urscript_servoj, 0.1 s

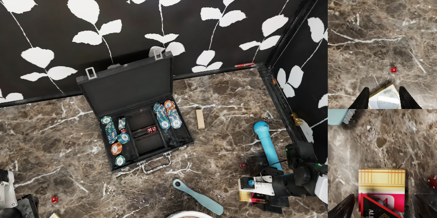R joints -17 96 49 -44 -23 -92, 265 -315 21, 10 38 -92, 96 -27 -1, 86. L joints 5 81 57 -38 -3 -4, 337 340 122, 45 8 -89, 17 -98 0, 45. Camera 211 -9 766, 47 -9 -88, -19 -98 0
servoj([-0.2906, 1.6769, 0.8636, -0.7740, -0.3990, -1.5991]) # right
rq_move(16) # right
servoj([0.0882, 1.4164, 0.9866, -0.6586, -0.0441, -0.0735]) # left
rq_move(130) # left

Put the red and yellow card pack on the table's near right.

servoj([-0.3014, 1.6374, 0.9080, -0.8612, -0.4182, -1.6055]) # right
rq_move(131) # left
